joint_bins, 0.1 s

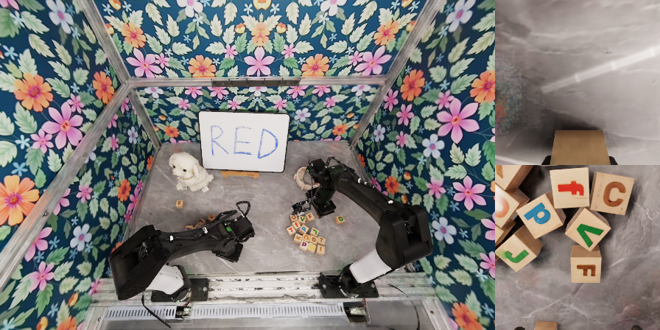R joints 17 92 69 -68 0 -91, 263 -223 111, -2 0 -100, 95 31 -2, 61. L joints -56 82 39 -47 0 -35, 115 134 24, -1 1 -100, -36 -93 0, 29. Camera -100 61 875, 62 -1 -79, -2 -100 0

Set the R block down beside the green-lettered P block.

127 130 121 140 128 128 168 128 128 127 129 129 128 0
